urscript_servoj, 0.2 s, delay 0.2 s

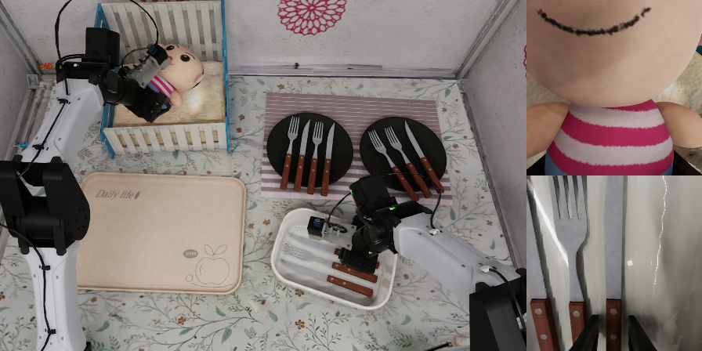R joints 17 91 47 -40 -9 -53, 246 -202 19, 6 18 -98, 94 -33 0, 29. L joints -2 141 128 -48 19 33, 590 228 99, 47 -34 -82, -64 -77 -5, 75. Camera 5 0 858, 45 -3 -89, -1 -100 3
servoj([0.2946, 1.5866, 0.8146, -0.7014, -0.1529, -0.9232]) # right
rq_move(175) # right
servoj([-0.0277, 2.4533, 2.2365, -0.8336, 0.3269, 0.5772]) # left
rq_move(46) # left

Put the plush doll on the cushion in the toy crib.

servoj([0.2946, 1.5912, 0.8146, -0.6999, -0.1529, -0.9232]) # right
rq_move(177) # right
servoj([-0.0271, 2.4649, 2.2557, -0.8282, 0.3198, 0.5828]) # left
rq_move(160) # left
